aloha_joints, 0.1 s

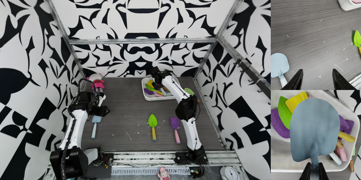R joints 26 134 135 -71 24 -4, 505 -146 157, 44 -23 -87, 33 -86 40, 16. L joints 8 68 59 -58 27 17, 269 265 177, 39 -41 -83, -32 -90 29, 55. Camera -118 63 895, 62 -1 -78, -1 -100 0
[0.136, 1.187, 1.023, -1.005, 0.478, 0.305, 0.58, 0.446, 2.344, 2.355, -1.245, 0.418, -0.077, 0.17]

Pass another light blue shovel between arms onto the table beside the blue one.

[0.091, 1.103, 0.979, -0.979, 0.429, 0.184, 0.58, 0.493, 2.068, 1.956, -0.995, 0.215, 0.096, 0.00]
